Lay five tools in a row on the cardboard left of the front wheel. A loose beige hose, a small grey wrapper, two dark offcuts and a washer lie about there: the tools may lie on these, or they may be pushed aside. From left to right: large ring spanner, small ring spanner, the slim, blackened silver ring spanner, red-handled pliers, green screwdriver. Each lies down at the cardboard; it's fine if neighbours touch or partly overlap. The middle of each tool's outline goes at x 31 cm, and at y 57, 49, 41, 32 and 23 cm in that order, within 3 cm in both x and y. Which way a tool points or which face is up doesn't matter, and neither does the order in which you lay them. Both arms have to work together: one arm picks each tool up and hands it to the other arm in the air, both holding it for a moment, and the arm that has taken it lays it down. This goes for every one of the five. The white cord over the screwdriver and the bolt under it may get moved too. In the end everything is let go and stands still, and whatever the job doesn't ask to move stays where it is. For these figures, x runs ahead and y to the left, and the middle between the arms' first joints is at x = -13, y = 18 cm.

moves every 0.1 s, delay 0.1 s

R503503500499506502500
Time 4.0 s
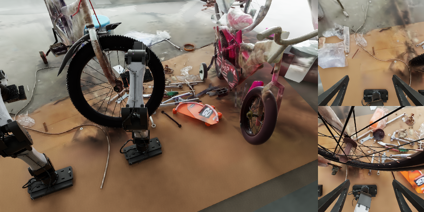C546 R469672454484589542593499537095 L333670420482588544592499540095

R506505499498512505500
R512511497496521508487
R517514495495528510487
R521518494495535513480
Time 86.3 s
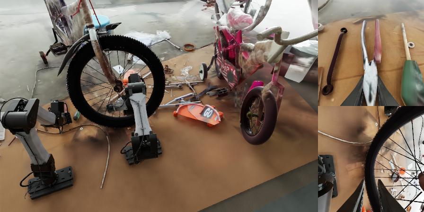C546 R453699431456586527468457585031 L355745457474572564593500538026

L501498500
L502498500499501500514
L502498500499501500507
L501498500500501500515
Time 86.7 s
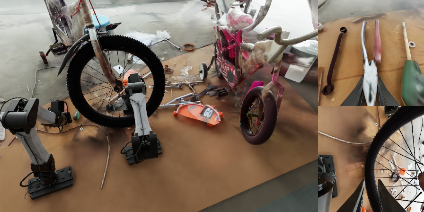C546 R452699431456586527469457585031 L355745457474573563593501538031

L500498500500501500506
L500499497498501500505
L501501495497501500500
L502495485493501499500
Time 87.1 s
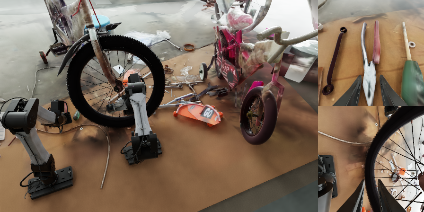C546 R452699431456586527469457585031 L355745457474573563593501538041

L504489474490500499500
L506471468490500500500
L508453469494500500500
L508443478499500500500
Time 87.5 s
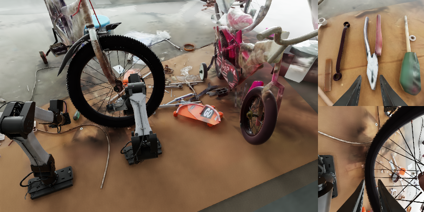C546 R452699431456586527469457585031 L356741451474578557593503538041

L506441485502500501500
L504452492503500501500
L503461496504500501500
L501476497503500501500
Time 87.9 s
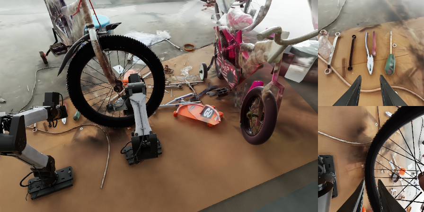C546 R452699431456586527469457585031 L358723448475575561593501537041

L500485498
L499490499
L499489500
L499489501503499501500
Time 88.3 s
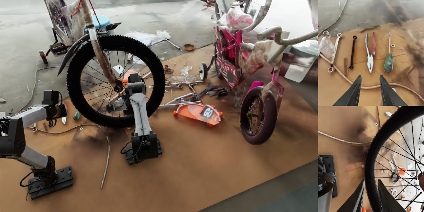C546 R452699431456586527469457585031 L358721448475575561593501537041

L499488502504499501500
L499488502504500501500
L500491502503500501500
L500495502
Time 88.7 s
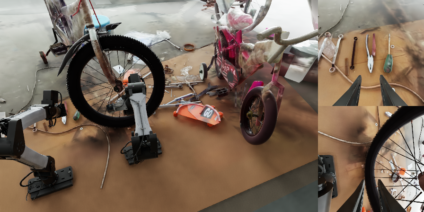C546 R452699431456586527469457585031 L358719447475574562593500537041

hold
hold
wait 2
R503499501497506501500
R506498501495511502500
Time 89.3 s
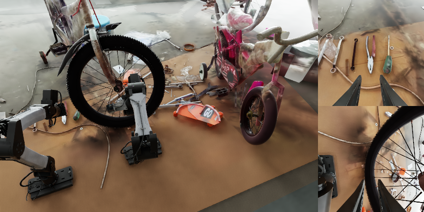C546 R452699431456586527469457585031 L358718448474573563593501537041

R512496503492521504500
R516494505490527505500
R521490508489534506500
R523487509489538507500
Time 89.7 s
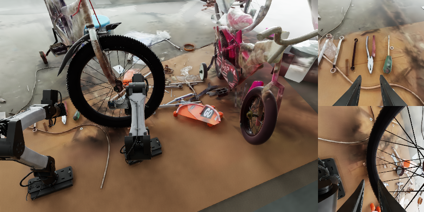C546 R457699432459586530489462592031 L358718448474573563593501537041

R526487510489541508500
R527488509489542508500
R529491509489542508500
R531492510490543508500
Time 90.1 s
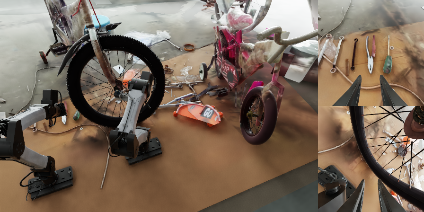C546 R465696436468587538532471590031 L358718448474573563593501537041

R535495510490544508500
R537496511490544508500
R540498510489544508500
R542499510489544508500
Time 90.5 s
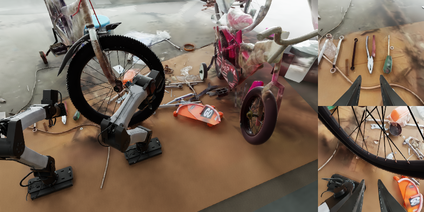C546 R475695440477588542571486569031 L358718448474573563593501537041

R546500510490545508500
R548501510491545507500
R551502511492546507500
R552503512492546507500
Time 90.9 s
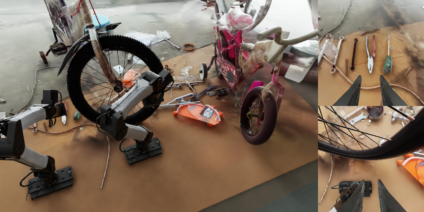C546 R488697442485591538595502532031 L358718448474573563593501537041

R554504514491546507500
R554506516491545506500
R554510520490546506500
R555514523490547507500
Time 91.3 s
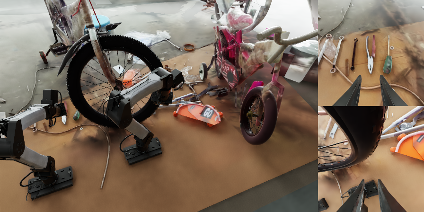C546 R501701446489594532598516487031 L358718448474573563593501537041

R553517527489548507500
R552520531489548507500
R547524534488549506500
R542527536488549506500
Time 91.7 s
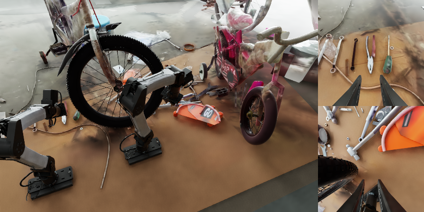C546 R514709454489597523580523444031 L358718448474573563593501537041

R534528540487548505500
R529530542487548504500
R520529542487544503500
R514529540488540501500
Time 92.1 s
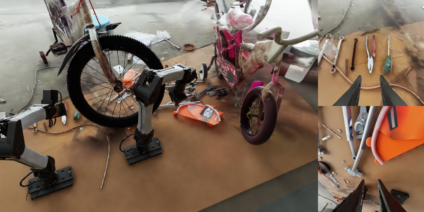C546 R522720466487598514546518413031 L358718448474573563593501537041

R509525535489533500500
R507522530490528499500
R507516522492520498500
R507513516494514497500
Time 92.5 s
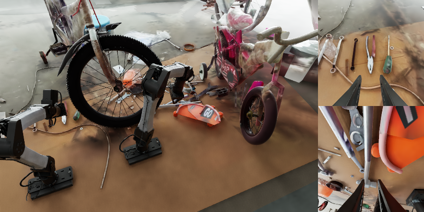C546 R521728478484599507518510402031 L358718448474573563593501537041

R508507508496509496500
R509504504497505496500
R510502502497503496500
R511502501497501496500
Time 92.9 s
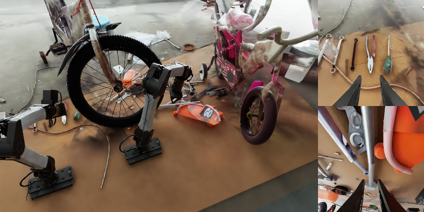C546 R520730480484599506508507401031 L358718448474573563593501537041

R510503501497500496500
R509503500497500496500
R507503499497500497500
R505502499498500498500
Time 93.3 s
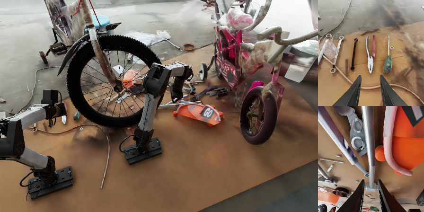C546 R522731481486599505508506400031 L358718448474573563593501537041

R503500499
hold
hold
hold
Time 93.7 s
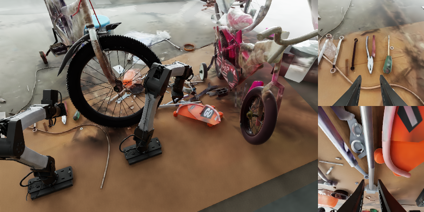C546 R523731481488599504508505400031 L358718448474573563593501537041

hold
R498505502
R497511504501500502500
R494520505501500503500
R491528507501500504500
R489531504500500504500
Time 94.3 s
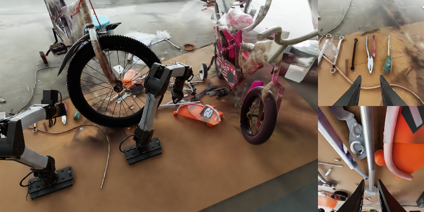C546 R523733481488599503508504400031 L358718448474573563593501537041

R490531502500500503500
R492524500500500503500
R494518499
R494512500
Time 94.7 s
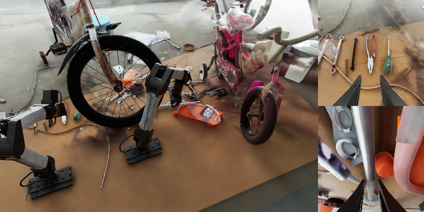C546 R521741481486599501508502400031 L358718448474573563593501537041

R494509499500500502500
R495506500
R495505500
R495504500501501502490
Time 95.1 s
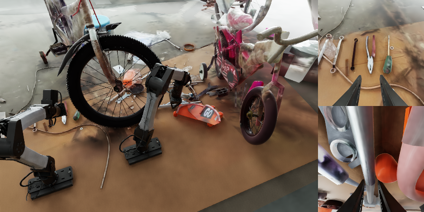C546 R521743480485599500509502400031 L358718448474573563593501537041

R495504501501501502490
R495504500501500502480
R496503500500500502485
R497502499500498501483
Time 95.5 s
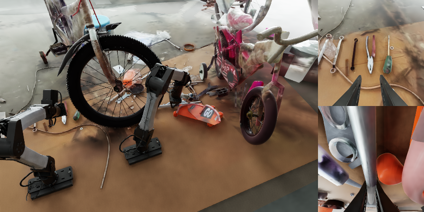C546 R520743481485599502508503400018 L358718448474573563593501537041

R497502500499497501483
R497502501499496501483
R497502503499494501490
R497502504499493501490
R496502505499492501490
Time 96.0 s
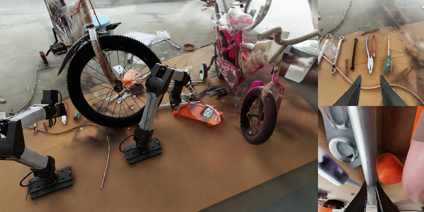C546 R520743481485599501508503400018 L358718448474573563593501537041

R496502506499491501490
R496502506499491501490
R496502506500492501490
R497502506500493501490
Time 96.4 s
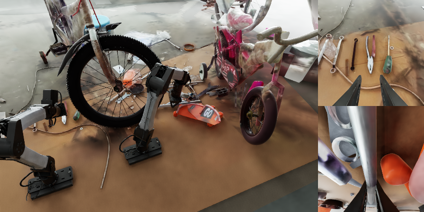C546 R520743482485599500512502401018 L358718448474573563593501537041

R497502505500494501514
R497502505500494501506
R497502505500494501510
R500498504501496500500
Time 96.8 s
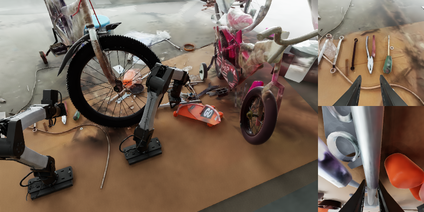C546 R519745483483599499515501401026 L358718448474573563593501537041

R500489498499498501505
R498482493497499502500
R498469495498497502505
R500459497499494502500
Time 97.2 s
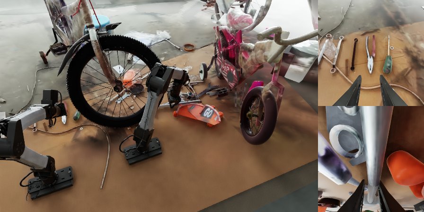C546 R518743482482598497518500402031 L358718448474573563593501537041

R509461510502489500505
R517468522505485499500
R520481526505484500500
R519496524502485501500
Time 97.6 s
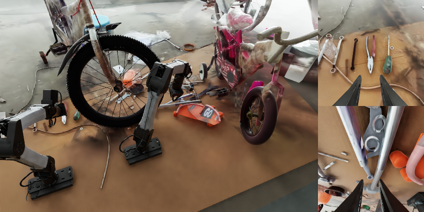C546 R522732489483599501528506404036 L358718448474573563593501537041

R515502517500489501500
R514500514501492500500
R509496506501495500500
R506494501
